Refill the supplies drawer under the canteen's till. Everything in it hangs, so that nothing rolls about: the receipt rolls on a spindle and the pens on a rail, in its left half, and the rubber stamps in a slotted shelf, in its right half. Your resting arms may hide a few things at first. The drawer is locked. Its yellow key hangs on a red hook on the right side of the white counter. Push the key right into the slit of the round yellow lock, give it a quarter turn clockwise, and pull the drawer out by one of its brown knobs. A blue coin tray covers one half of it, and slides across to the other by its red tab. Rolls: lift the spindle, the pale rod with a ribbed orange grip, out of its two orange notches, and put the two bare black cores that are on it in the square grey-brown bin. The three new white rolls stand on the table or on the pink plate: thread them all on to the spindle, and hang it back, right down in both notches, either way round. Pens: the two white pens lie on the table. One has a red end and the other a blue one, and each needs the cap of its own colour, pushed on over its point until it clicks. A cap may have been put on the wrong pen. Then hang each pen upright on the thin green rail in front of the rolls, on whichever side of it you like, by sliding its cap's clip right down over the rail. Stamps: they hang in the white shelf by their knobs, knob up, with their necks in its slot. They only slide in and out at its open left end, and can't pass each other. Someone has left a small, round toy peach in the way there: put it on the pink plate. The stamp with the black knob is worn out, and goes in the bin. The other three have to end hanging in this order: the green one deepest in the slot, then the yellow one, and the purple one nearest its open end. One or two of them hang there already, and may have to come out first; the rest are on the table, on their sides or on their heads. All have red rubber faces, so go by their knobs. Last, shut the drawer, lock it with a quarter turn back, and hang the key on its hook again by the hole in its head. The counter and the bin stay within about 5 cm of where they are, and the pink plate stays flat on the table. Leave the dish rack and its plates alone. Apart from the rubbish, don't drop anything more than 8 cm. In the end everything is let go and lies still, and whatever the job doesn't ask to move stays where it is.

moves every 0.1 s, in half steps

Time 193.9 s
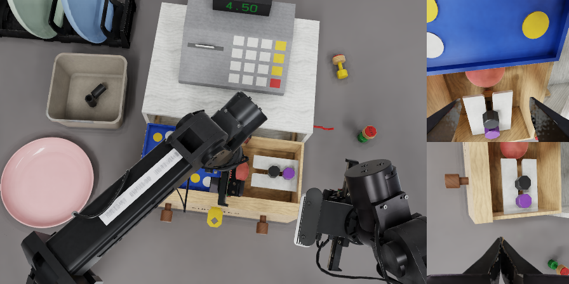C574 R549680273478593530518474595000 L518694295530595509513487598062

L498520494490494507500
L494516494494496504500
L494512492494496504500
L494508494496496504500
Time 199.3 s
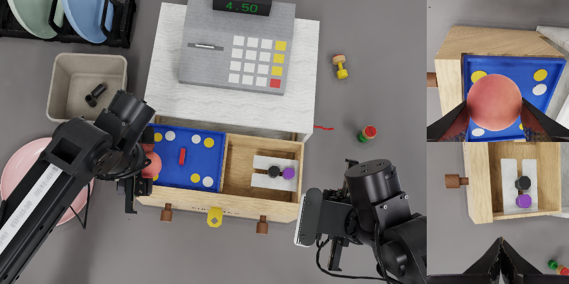C574 R549680273477593530518474595000 L474686292519597514500486599043

L450500505506498504490
L450502505508500506490
L440506503508500506490
L424510504508496508490
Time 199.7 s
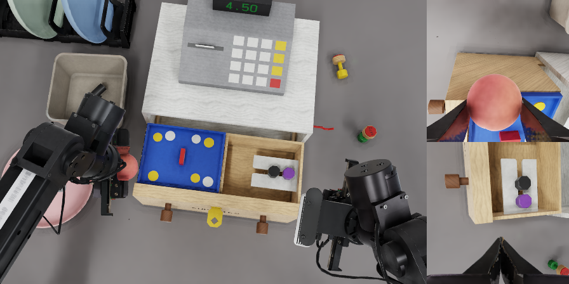C574 R549680273477593530518474595000 L463689291516598515498485599043

L450502505508498506490
L452504504508500506490
L440510505506498506490
L426516504506496508490
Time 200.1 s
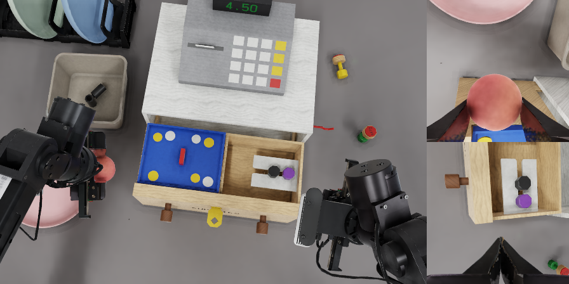C574 R549680273477593530518474595000 L452692291512598515495485599043

L452508504508500506490
L454508506508500506490
L442516507508500508490
L428524504507498510490
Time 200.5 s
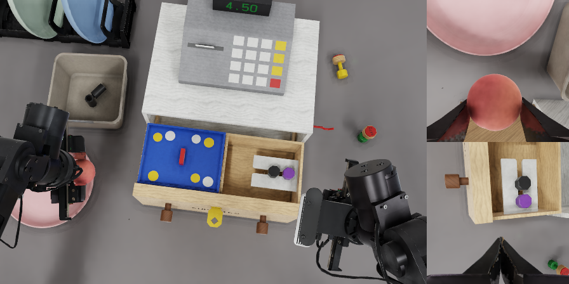C574 R549680273477593530518474595000 L442696290509598516493485599043

L452510504508500508490
L452512506508500508490
L444522507508498508490
L430532506507496510490
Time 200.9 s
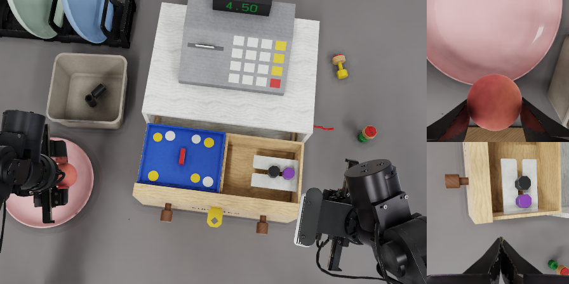C574 R549680273477593530518474595000 L432702289505598517490484598043

L454516508508500508490
L456520508508500508490
L450530507508500508490
L444538507507498510490
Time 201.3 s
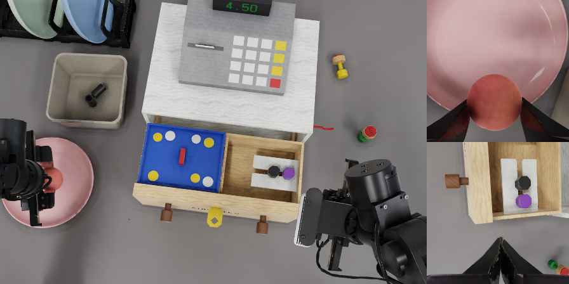C574 R549680273477593530518474595000 L423708289502598517488483598043

L460522510507500510490
L477524511506500508490
L484528509506502506490
L486530509506502504490
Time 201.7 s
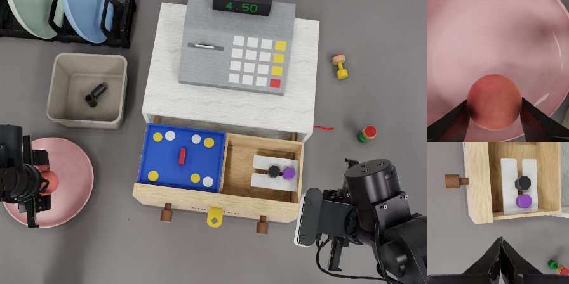C574 R549680273477593530518474595000 L419715289500598518488483598043

L487520511506502504490
L489514511506500504490
L493512510506500504490
L493510510506502504490
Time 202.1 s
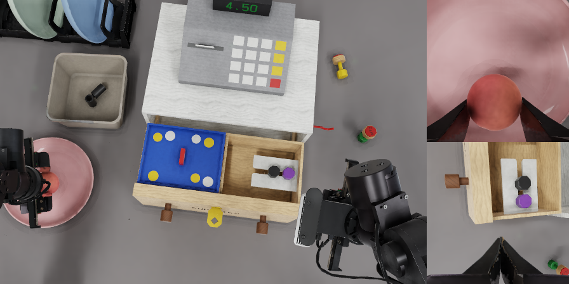C574 R549680273477593530518474595000 L418719289500598518488482598043

L492510508506502504490
L492510508506500504490
L492508508504500504490
L493502510504500504516
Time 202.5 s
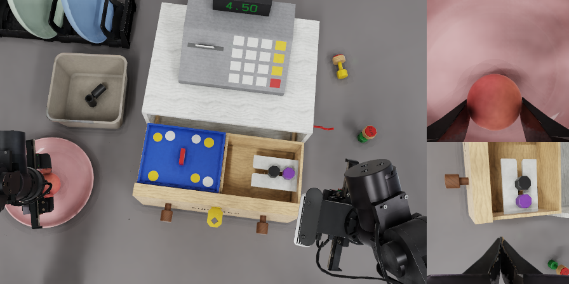C574 R549680273477593530518474595000 L418722289500598518488482598043

L492498508506500504516
L492496508506500506514
L494494508504502504500
L494492508504502504500
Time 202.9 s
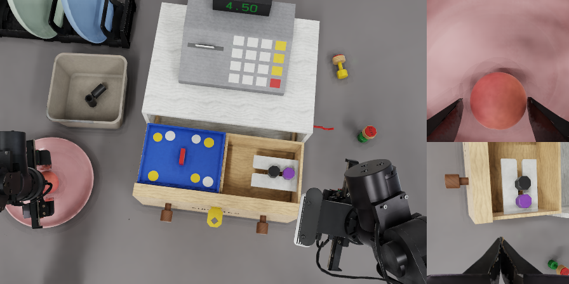C574 R549680273477593530518474595000 L418722289499598519488481598058

L494492508504502504500
L494494504
L496496504
hold
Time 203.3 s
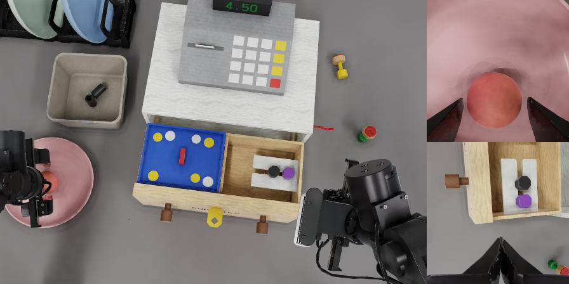C574 R549680273477593530518474595000 L417721290498598520489480597058

hold
hold
L504452492
L509406484
L543394486498502492500
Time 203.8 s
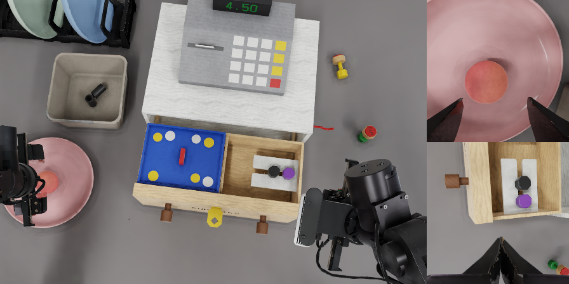C574 R549680273477593530518474595000 L418709290498597523490477597058

L573412486491504484500
L585442486487506483500
L579460488489504485500
L574472490489502485500
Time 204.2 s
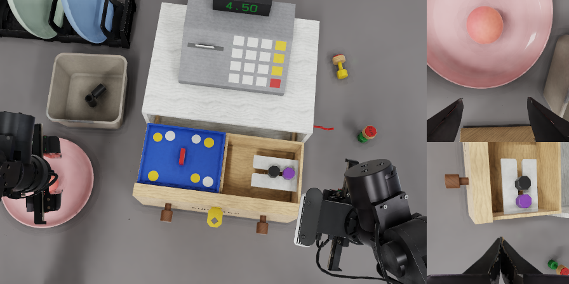C574 R549680273477593530518474595000 L433697289507598519494482598058

L552480495493500488500
L554482495493500488494
L566482497491502488494
L578478498493504486500
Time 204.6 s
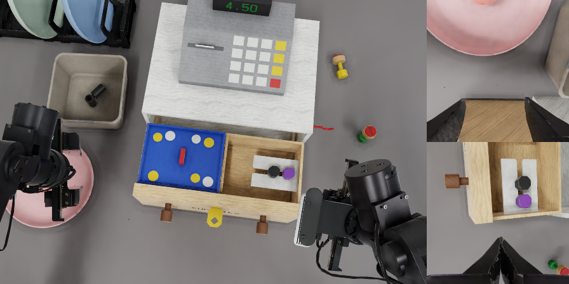C574 R549680273477593530518474595000 L444693290513598516495484599053

L556486495493502488500
L554486495493500488495
L566486497491500488495
L580482498491502486500
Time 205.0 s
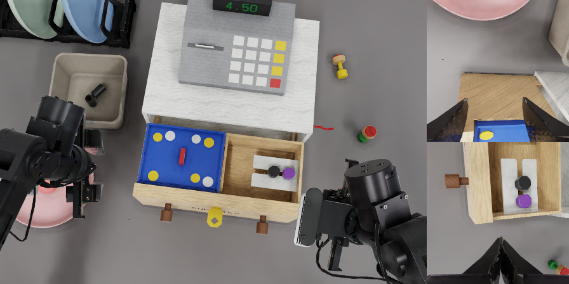C574 R549680273477593530518474595000 L456689290520597514497486599049

L558490495491502490500
L554492495493502490495
L566490497491502488495
L580488498491502486500
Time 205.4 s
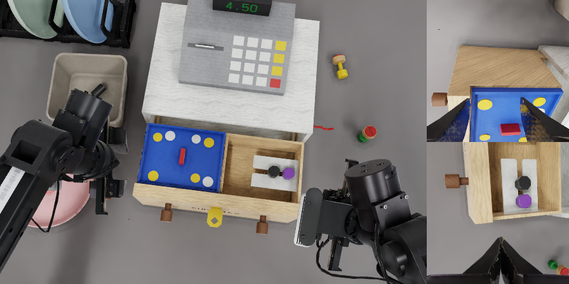C574 R549680273477593530518474595000 L467687291526596511499488599044

L558494495491502490500
L554496495493500490494
L566494497491502488494
L582494498491504486500
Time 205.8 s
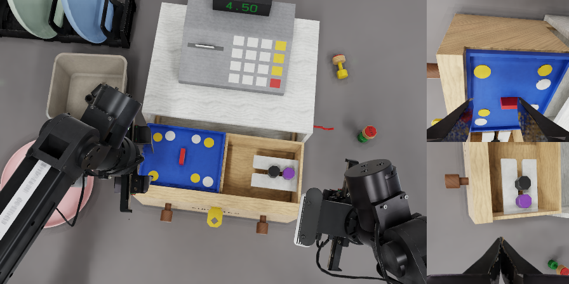C574 R549680273477593530518474595000 L479685291531595508501491600039

L560498497491502490500
L558500499493502490500
L568498500493502488500
L582500498491504486500
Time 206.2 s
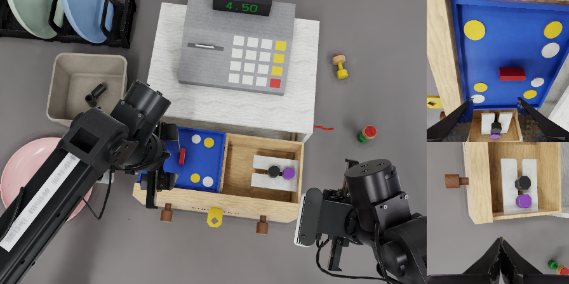C574 R549680273477593530518474595000 L491685292537593506503493600039

L560500497491502490500
L558504499491502490495
L566506499493502490495
L580508498491504488500
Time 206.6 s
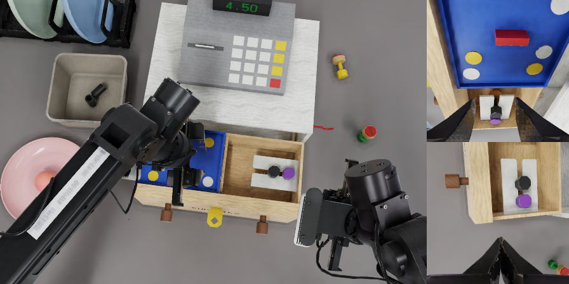C574 R549680273477593530518474595000 L503685292542591503506494600035

L560506497491502490500
L558510497491502490500
L566516501491502488500
L578518498491504486500
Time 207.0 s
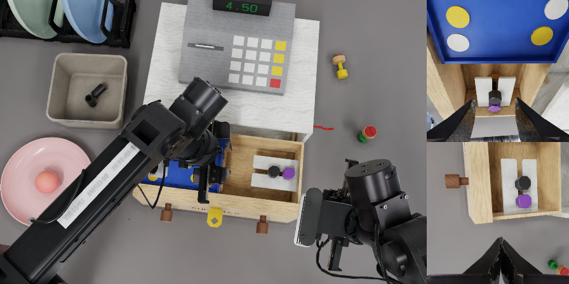C574 R549680273477593530518474595000 L514686293547588499508496600035

L560514495491504490500
L548516496494502492500
L540522500494502492500
L540524498494502492500
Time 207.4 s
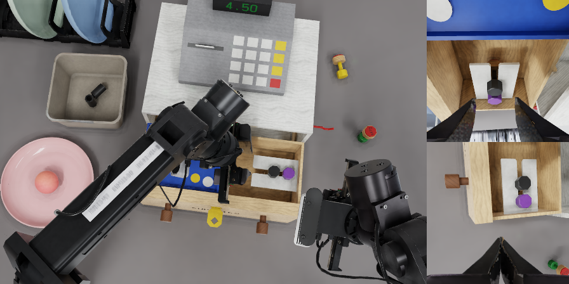C574 R549680273477593530518474595000 L523689293551586497510498599035

L536520496494502494500
L530514496494502494500
L524514497494502494500
L520514495494500496500
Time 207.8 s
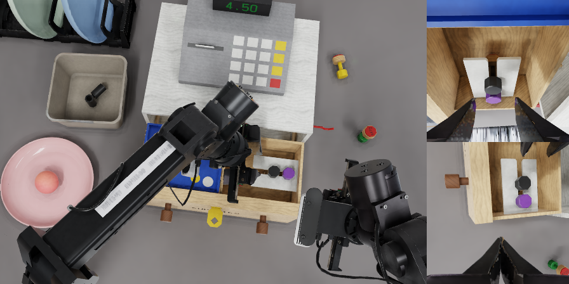C574 R549680273477593530518474595000 L527691293553585496511498599035

L520512495494500496500
L520514495494502496500
L522514495494502496500
L516510495494502496500
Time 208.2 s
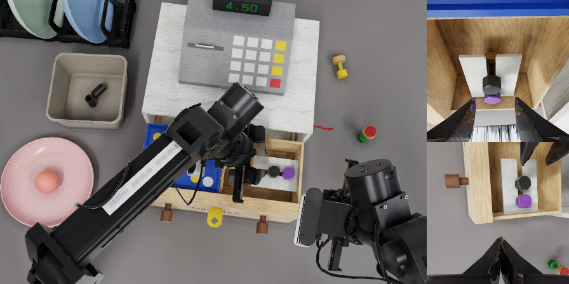C574 R549680273477593530518474595000 L530693293554584495512499599035

L510508495
L506506496
L506506496
L506506496
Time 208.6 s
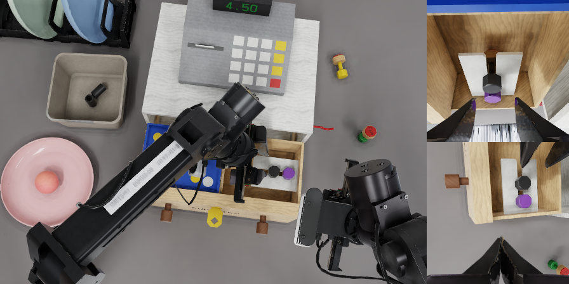C574 R549680273477593530518474595000 L530693293555583494512499599035

L506506496
L504506496
L502502498
hold
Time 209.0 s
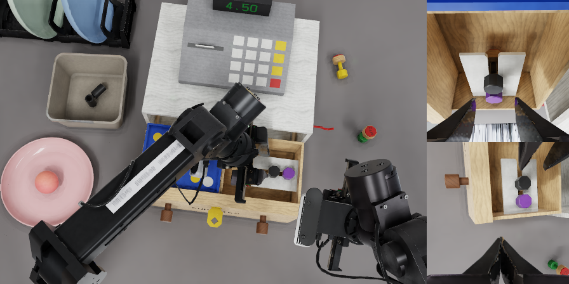C574 R549680273477593530518474595000 L531693293555583493512501599035

hold
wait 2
L508514498
L516524497
L520528497
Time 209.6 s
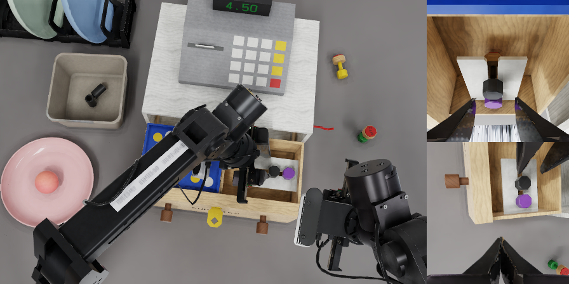C574 R549680273477593530518474595000 L532696292555583492512502599035

L518524497
L514518501
L512516501
L510514503
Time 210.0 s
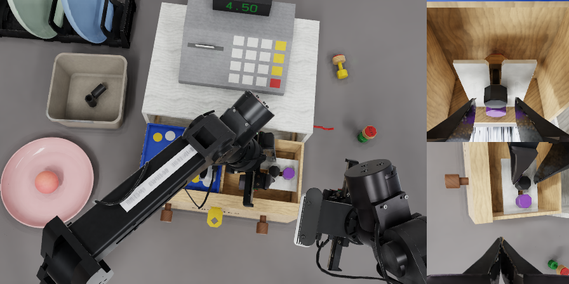C574 R549680273477593530518474595000 L535700292555583492512502599035

L510514501
L510514501
L508512502
L504508502504498500466
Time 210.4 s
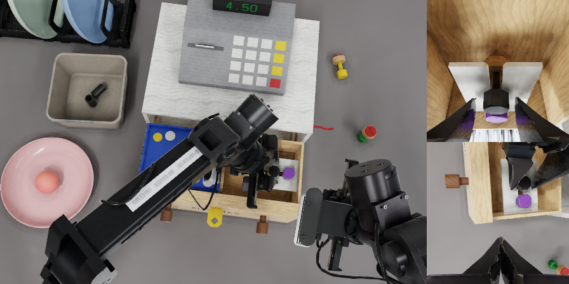C574 R549680273477593530518474595000 L537702291556583492512501599028

L500504504504498500466
L498502502502498502479
L498502500500500502479
L496502500502500502479
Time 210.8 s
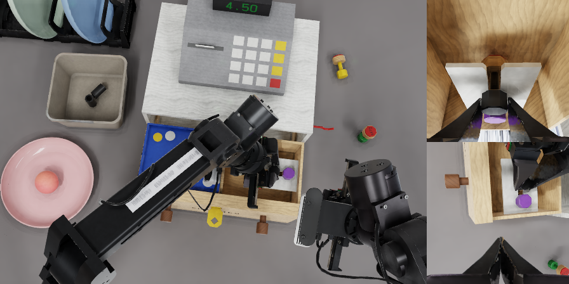C574 R549680273477593530518474595000 L537702291556583493512501599021

hold
hold
hold
hold
R498506508498500500514 L476498503
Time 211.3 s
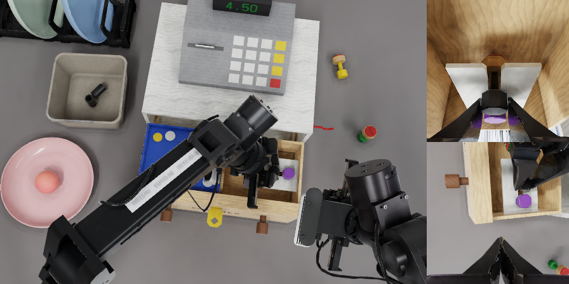C574 R549680274477593530518474595002 L537702291556582493512500599021

R495512516494498502508 L456492506
R493516522490498505507 L438494509
R491516524490496507500 L434494509
R489516523492496504508 L436494509
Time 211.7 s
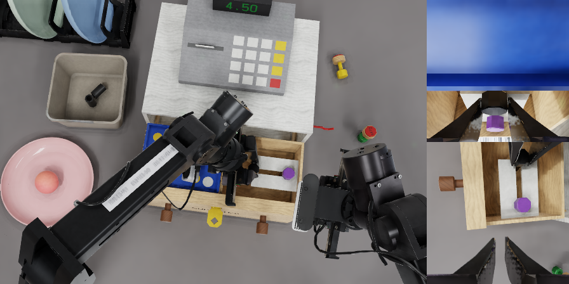C574 R548683277476594524518480596011 L525702293555583493511501599021

R489516523492496504506 L438492507
R491514524492496504509 L464468506
R491516522490496507506 L492442500
R491514518490496507507 L502422498502502496490
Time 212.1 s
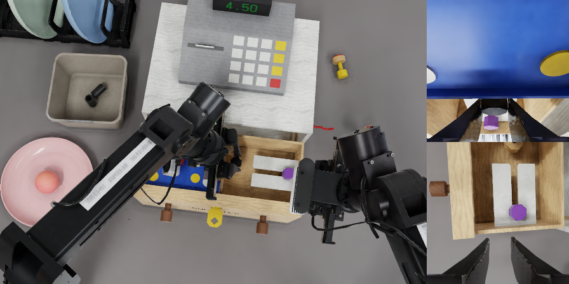C574 R547686282473595518517486598022 L518697295554584495510500600021

R493512514492496504500 L498416494
R493510510492496504500 L494416496
R494508504494496502500 L492444496
R494508506494498502500 L472462507502500504490
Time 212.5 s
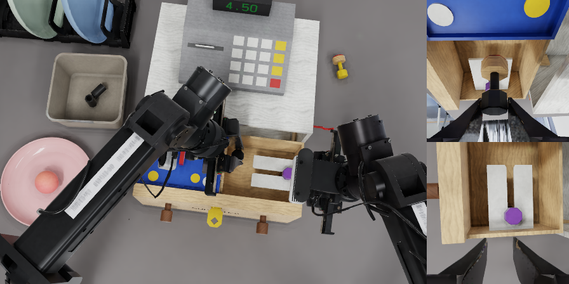C574 R547688285471595515516490598025 L517683295554584496510499599021

R494510508494498502500 L453468518506498508490
R495512510492498504500 L439458527511496509490
R496510506494498502500 L459468516508498506490
R494508506494498502506 L457476518508498506490
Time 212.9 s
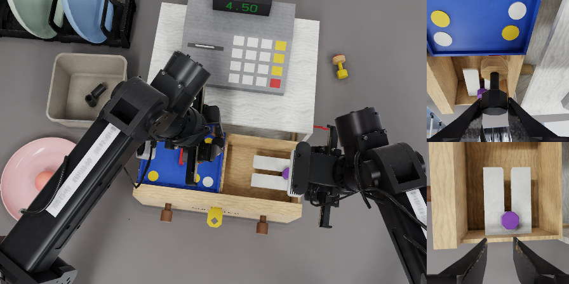C574 R546689287470595512515493599026 L508678299549587501508494600021

R494510508492496502506 L447480529508498508490
R495512510492496504500 L434476539511496509490
R496510504494498504500 L451484527508498506490
R494508504494498504500 L455496524506500508490
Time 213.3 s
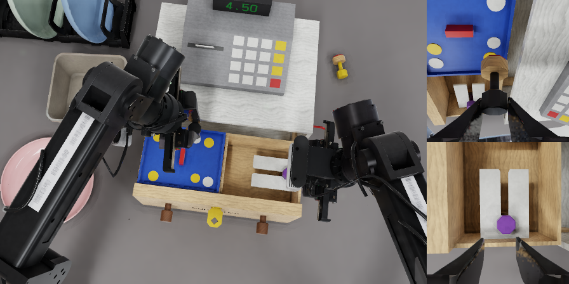C574 R545691289468594508514496599030 L498675305544590507505490599021

R492510508492498502500 L448494531508498508490
R493512510492496502500 L434492541511496509490
R496510506492498502500 L452494531508498508490
R496504500 L455496528506500508490
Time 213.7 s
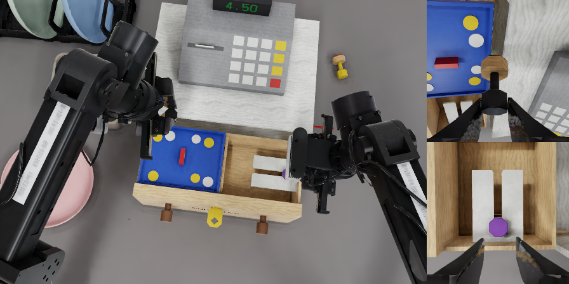C574 R545692291467594506513499599030 L487674312538591513503485599021

R498502496 L448502533507500510490
R498502494 L434506541507498512490
R498502494 L450504533507498510490
R498502496 L455506528507500510490
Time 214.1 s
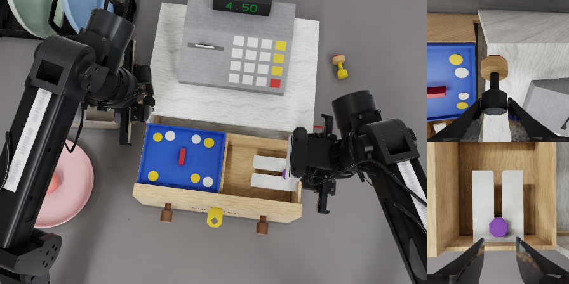C574 R545692291467594505513500599030 L477676318531593517502482598021

R498502496 L450510535507500510490
L438514543507498512490
L452512533505498510490
L457516528505500510490
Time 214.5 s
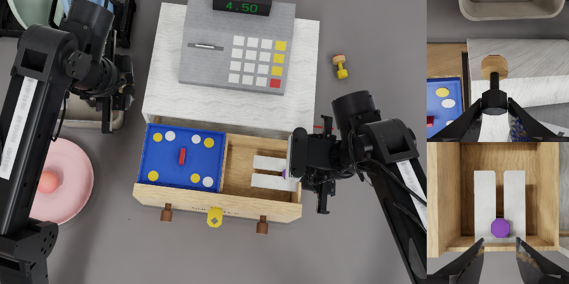C574 R545693291467594504513500599030 L467679324524595520502479598021

L452520533507500510490
L442528543507498514490
L454520536507498510490
L462526532507500510490
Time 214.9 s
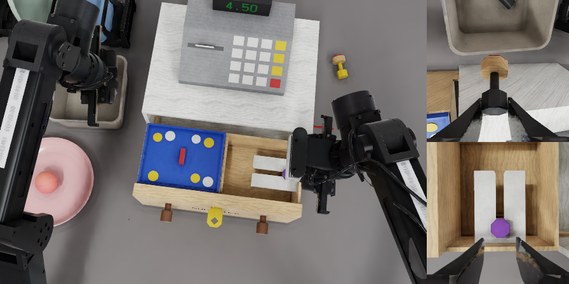C574 R545693291467594504513500599030 L458684330517596522502478598021

L460534532507500512490
L450540539507498514490
L464524532507498510490
L471536528507500510490
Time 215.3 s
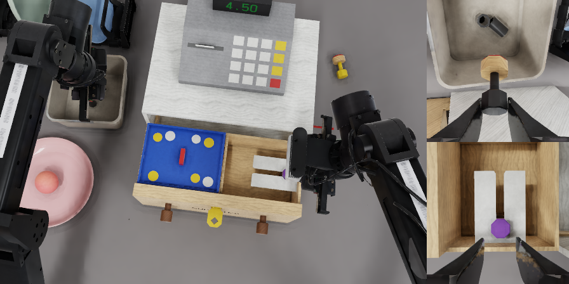C574 R545693291467594504513500599030 L450691334509597523502477597021

L473552525505500510490
L469556528505498512490
L475534525509498510490
L487534519506500506490
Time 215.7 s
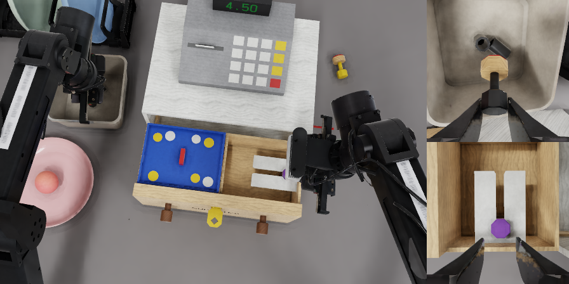C574 R545693291467594504513500599030 L445702337502597523503477597021

L497532514
L499528512
L497520510506502500490
L497512510506502500490
